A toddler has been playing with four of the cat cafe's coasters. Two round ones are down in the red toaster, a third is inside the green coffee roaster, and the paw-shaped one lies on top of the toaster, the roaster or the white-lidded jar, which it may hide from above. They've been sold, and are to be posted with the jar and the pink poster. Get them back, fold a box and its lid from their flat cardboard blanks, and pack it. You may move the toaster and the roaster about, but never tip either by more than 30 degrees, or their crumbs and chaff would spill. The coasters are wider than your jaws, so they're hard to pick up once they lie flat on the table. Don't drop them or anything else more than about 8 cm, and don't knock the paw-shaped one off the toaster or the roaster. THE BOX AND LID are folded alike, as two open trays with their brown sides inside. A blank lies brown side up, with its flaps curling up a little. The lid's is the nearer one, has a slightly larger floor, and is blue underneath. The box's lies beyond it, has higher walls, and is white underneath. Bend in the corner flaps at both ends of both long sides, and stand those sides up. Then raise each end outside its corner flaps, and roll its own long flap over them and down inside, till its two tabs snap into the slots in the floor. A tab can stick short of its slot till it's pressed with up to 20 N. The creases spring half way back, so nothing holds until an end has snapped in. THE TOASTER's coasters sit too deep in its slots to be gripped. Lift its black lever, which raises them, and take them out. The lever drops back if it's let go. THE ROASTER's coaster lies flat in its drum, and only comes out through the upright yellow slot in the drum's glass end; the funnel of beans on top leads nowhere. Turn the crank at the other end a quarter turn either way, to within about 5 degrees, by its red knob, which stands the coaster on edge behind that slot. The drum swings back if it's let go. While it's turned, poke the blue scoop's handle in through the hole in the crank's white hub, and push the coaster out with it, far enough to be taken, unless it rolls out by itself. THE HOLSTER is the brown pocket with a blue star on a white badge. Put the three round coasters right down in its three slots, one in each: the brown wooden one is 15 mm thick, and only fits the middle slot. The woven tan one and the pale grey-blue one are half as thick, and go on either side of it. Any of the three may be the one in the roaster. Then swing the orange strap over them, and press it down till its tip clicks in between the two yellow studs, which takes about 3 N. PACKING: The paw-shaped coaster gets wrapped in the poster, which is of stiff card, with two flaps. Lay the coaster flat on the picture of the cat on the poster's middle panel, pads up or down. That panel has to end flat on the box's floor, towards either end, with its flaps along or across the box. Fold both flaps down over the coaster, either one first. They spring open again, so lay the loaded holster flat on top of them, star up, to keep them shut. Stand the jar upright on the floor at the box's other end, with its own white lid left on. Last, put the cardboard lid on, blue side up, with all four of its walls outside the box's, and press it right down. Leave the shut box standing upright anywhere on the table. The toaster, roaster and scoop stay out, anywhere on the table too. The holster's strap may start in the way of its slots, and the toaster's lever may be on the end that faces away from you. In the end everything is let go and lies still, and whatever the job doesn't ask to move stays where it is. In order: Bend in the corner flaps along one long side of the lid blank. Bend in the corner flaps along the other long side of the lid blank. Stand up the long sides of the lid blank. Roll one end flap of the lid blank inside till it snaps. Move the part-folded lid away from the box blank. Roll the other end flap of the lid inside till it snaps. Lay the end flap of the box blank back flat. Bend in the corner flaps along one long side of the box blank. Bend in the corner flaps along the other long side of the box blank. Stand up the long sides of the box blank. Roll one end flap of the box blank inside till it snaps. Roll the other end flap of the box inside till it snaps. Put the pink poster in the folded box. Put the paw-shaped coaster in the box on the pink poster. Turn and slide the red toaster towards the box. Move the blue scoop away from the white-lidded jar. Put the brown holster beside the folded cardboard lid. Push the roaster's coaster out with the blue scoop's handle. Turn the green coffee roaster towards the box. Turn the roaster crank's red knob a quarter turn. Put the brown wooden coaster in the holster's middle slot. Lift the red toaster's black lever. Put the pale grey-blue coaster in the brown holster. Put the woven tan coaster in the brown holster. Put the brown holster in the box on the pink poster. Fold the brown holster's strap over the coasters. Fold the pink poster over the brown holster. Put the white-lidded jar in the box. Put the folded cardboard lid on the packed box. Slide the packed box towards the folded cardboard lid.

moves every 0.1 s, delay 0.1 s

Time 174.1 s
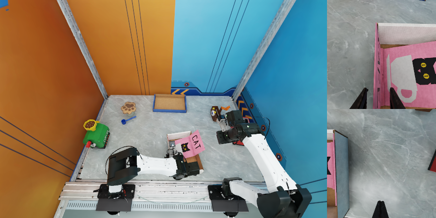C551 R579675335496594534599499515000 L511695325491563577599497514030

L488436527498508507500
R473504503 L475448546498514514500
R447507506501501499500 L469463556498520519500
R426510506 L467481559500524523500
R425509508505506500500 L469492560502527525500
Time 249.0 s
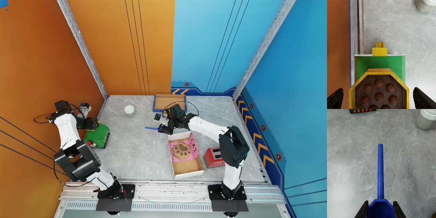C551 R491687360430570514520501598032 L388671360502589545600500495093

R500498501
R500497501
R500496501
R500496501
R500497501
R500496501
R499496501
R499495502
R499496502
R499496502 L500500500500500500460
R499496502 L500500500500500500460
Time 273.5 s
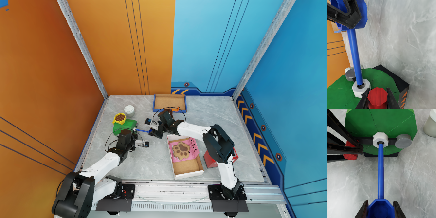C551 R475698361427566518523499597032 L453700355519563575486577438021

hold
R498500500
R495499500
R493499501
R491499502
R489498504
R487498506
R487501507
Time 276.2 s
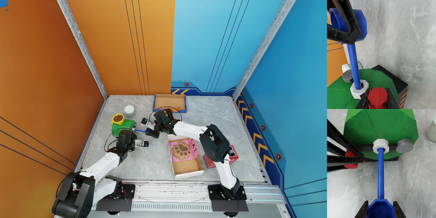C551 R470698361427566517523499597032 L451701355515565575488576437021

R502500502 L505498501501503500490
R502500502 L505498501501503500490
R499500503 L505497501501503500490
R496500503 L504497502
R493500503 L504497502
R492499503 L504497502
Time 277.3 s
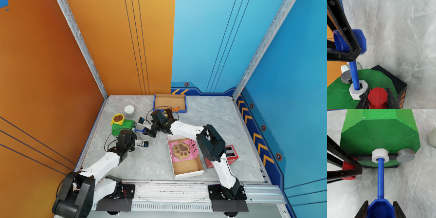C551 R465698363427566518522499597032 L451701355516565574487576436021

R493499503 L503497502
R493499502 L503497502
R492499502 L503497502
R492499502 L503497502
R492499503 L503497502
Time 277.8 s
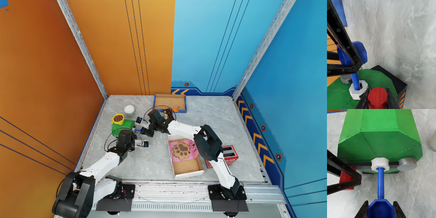C551 R461698363427566518523499597032 L451701355516565574487576436021

R493499502 L503497502
R493499502 L503497502
R493499502 L503497502
R492499502 L503497502
R492499502 L503497502
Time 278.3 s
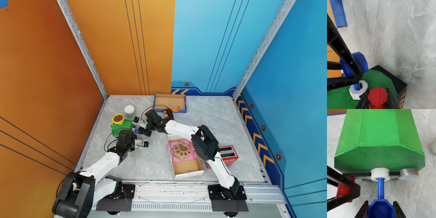C551 R457698364427566518523499597032 L451701355516565574487576436021

R493499502 L503497502
R496500502 L503497502
R496500501 L502497501
R495500501 L501498501
R495499500
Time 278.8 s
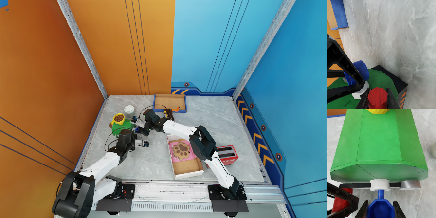C551 R454698365427566518523499597032 L451701355516565574487576437021

R495500500
R495500500
R496500500
R498500499
hold
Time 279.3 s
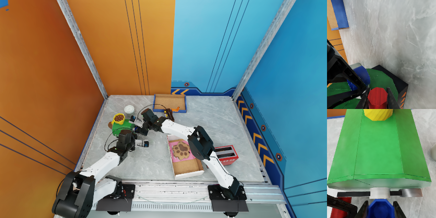C551 R452698366427566518523499597032 L452701355517565575486576437021

hold
hold
hold
hold
L500499500500500500526
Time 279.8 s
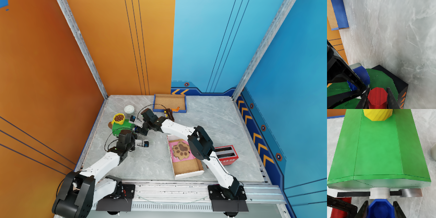C551 R452698366428567518523499597032 L452701355517565575486576437021

L500499500500500500526
L500500500500500500521
R499500498 L497499501
R499500498 L497498501500497498500
R499500498 L497498501500497498500
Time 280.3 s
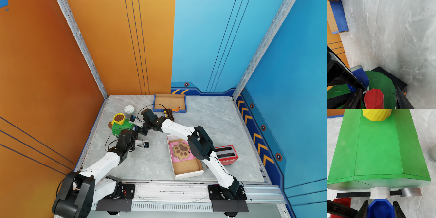C551 R452698366428567519524498597032 L452701355518565574483576437045

R499500498 L494489486497496497500
R499500498 L491480470495496496500
R499500498 L483465463491491493500
R499500498 L475460462485485490500
R510500496 L461466466475474483500
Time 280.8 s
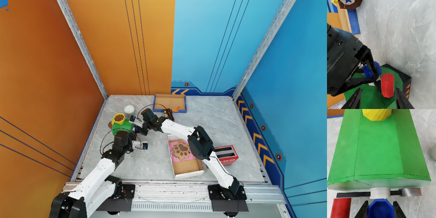C551 R452698366428567519524498597032 L453689349524560577486580442045

R521501494 L448476466468465477500
R532501492 L438491463465455470500
R540496492 L437500459465449465500
R544496492 L441506459467444464500
R543496493 L445506460469441464500
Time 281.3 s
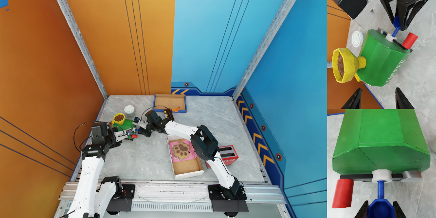C551 R458699364427566518524500597032 L431672344510570570537563432045

R544496493 L452503465472438465500
R544496492 L454501469474434467500
R544496492 L464502478476433469500
R544496492 L470500483477431471500
R536492485 L474502492477429473500
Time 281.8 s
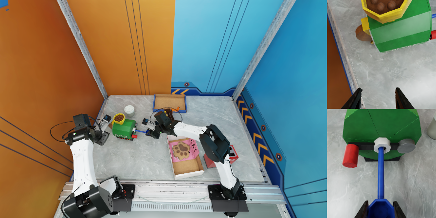C551 R472699360427566517524501597032 L414669342500586552592521466045

R529487478 L475502497477427475500
R515484473502497500490 L478502505477426478500
R505485471503496501490 L481502510477426481500
R487494467504493503490 L482503519478427483500
R475504465505492504490 L480505525478427486500
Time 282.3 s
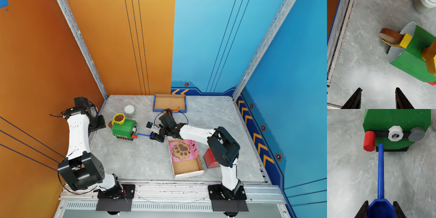C551 R477697352426566515520501598032 L407667355498595531592490538045

R470508466504491504490 L479523527479431488500
R470514466503492502490 L480540527479435490500
R478522478501495500490 L480555520479444491500
R482522489 L478558520479451494500
R485519500 L482539506483465498500
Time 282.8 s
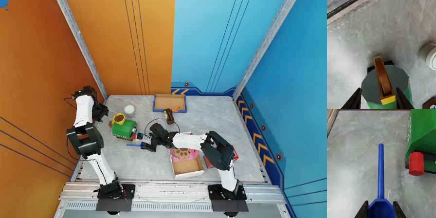C551 R463700337422562505506498600032 L402679378502599514545486588045

R485515507502503500490 L487518492487476501500
R488516509502503500490 L492502480489484503500
R491520510502504499490 L492496478490489503500
R502527508500504496490 L492496478490491504500
R511532506499504493490 L492496478490492504500
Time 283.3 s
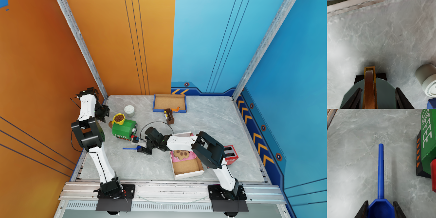C551 R456708335422562504504499600032 L400687383503599510527490596045

R513524506500504494490 L493497477490493503500
R512515507501504496490 L493497477490493504500
R511511507501504496490 L493497477490493504500
R511511506501504496490 L493497477490493504500
R512511506500504496490 L493497477490494504500
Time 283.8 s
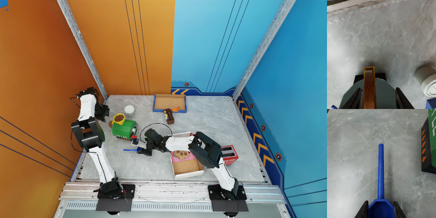C551 R456712335423564503504500600032 L400687383503599510526490596045

R512511506500504496490 L493497477490494504500
R511511506500504496490 L493497478490494503500
R511511506500504496490 L493497480491495503500
R511511506501504496490 L493497480491495503500
R511511506501504496490 L493498481491496504500
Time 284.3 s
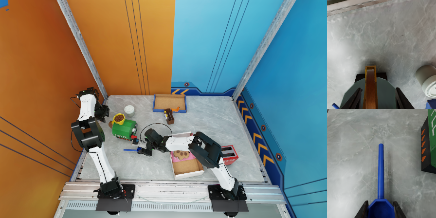C551 R456712335423564503504500600032 L400687383503600508524491597045

R511511506501504496490 L493498481491496504500
R511511505500503496490 L493498481491496504500
R511511505500503496490 L493498481491496503500
R511510504500503497490 L493498481491496503500
R511510504500503497490 L493499481491496503500
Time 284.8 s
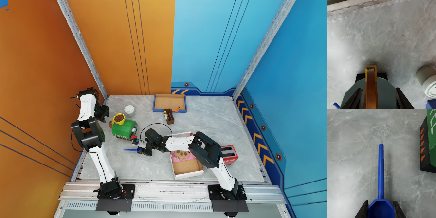C551 R456712336423564504505500600032 L400687382503600508524491597045

R511510504500503497490 L493500481491496503500
R509508505500503497490 L493500481491496503500
R508507505500503497490 L493500481491496503500
R507506504500502498490 L493500481491496503500
R507505503 L493500481491496503500
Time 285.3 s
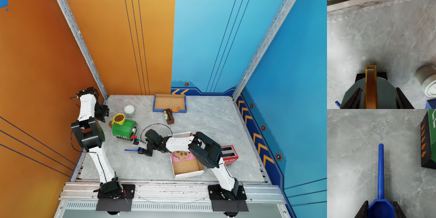C551 R457713335424565505506499600032 L400686383503600508524491597045

R506505503 L493500481491496503500
R506505502 L494500483492496503500
R506504502 L496500487494497502500
R506504503 L498501491496498501500
R506504503 L498501494497499501500
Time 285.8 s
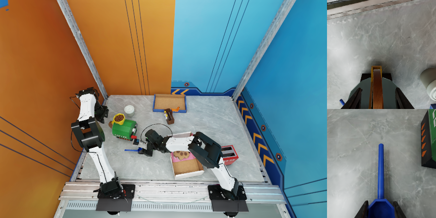C551 R457714335424565505506499600032 L399686380500600504522496597045

R505504503 L499501495
R505504502 L499501495
R505504502 L499501495
R505504502 L499501495
R505504503 L500501495
R506504503 L500501495
R505503502 L500501495
R505503502 L499501495
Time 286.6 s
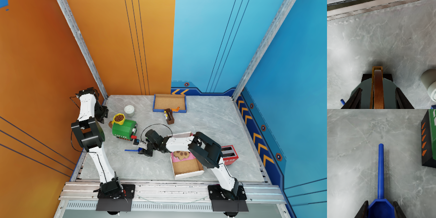C551 R458714335425565505506500600032 L399686380499600503522497597045

R504502502 L499501495
R504502502 L500501496
R504502502 L500501496
R504502502 L500501496
R503501502 L500501496
R502500502 L500501496
R502500502 L500501496
R502502502 L505507495497501495500
R502505502 L511513494496502490500
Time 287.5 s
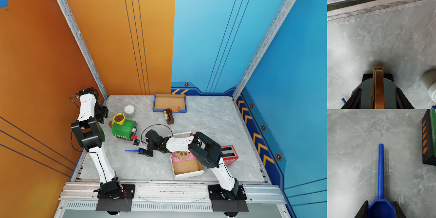C551 R458715335425566505506500600032 L399686379499600503522498598045

R502504502500501499529 L516517494496503486500
R502504502500501499529 L519522494496503484500
R506483502500500499525 L519524493495503485500
R510462501 L520525493495502486500
R515448502499501499500 L520522494496502488500
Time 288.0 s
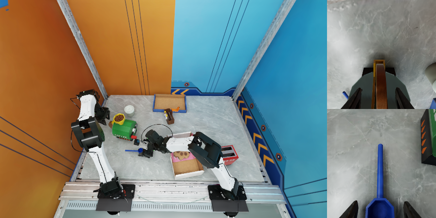C551 R459715336425566505507500600059 L403689377510600500523498597045

R516436504499503500500 L520520495497502488500
R528434510495510497500 L515515498498502491500
R541441516490517493500 L510511500499502494500
R557444520485524490500 L507509501500502495500
R565445521483528489500 L506509500499502496500
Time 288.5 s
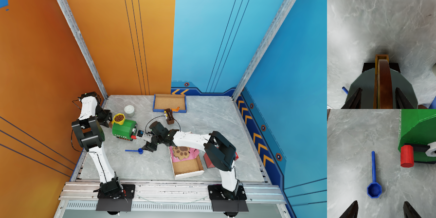C551 R468695340428569510518504598059 L407693376517598497523499597045

R570446518482530490500 L505509500499502496500
R571447514481530491500 L505508500499502496500
R577464508479532490500 L505508500499501496500
R582480504476534489500 L505508500499502496500
R586492499474536489500 L505508500499502497500
